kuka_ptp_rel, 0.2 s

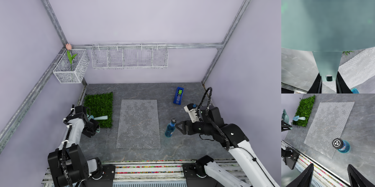R joints 23 47 60 -62 -19 16, 181 -171 255, 45 54 -71, 34 -84 -42, 64. L joints 17 74 49 -57 14 -44, 230 335 96, 21 -19 -96, 85 -46 27, 23. Camera -120 53 894, 64 -1 -77, -2 -100 0

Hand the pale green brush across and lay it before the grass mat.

R: PTP_REL {A1 2.34, A2 -3.55, A3 -3.25, A4 1.81, A5 3.25, A6 -2.88}
R: GRIP(64.7)
L: PTP_REL {A1 2.79, A2 -1.26, A3 -0.97, A4 -2.89, A5 -0.67, A6 -4.47}
L: GRIP(0.0)
